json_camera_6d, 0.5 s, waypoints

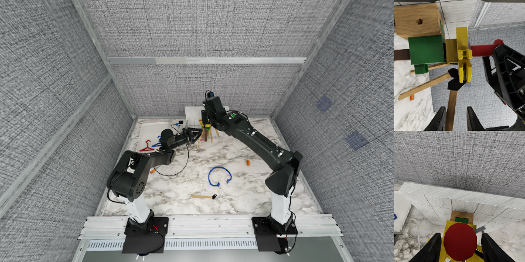R 64 -94 715, -12 -31 94, 99 -15 8, 50. L 19 5 724, 91 -37 20, -3 -55 -84, 27. Camera 796, 0 -64 -77
{"right": {"position": [0.064, -0.094, 0.715], "rotation": [-0.117, -0.939, -0.323, 0.986, -0.150, 0.079], "gripper": 0.050}, "left": {"position": [0.019, 0.005, 0.724], "rotation": [-0.419, -0.751, 0.510, -0.034, -0.548, -0.835], "gripper": 0.027}}

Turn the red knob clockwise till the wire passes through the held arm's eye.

{"right": {"position": [0.064, -0.102, 0.710], "rotation": [-0.096, -0.930, -0.355, 0.986, -0.138, 0.095], "gripper": 0.051}, "left": {"position": [0.019, 0.005, 0.723], "rotation": [-0.417, -0.751, 0.511, -0.034, -0.549, -0.835], "gripper": 0.028}}
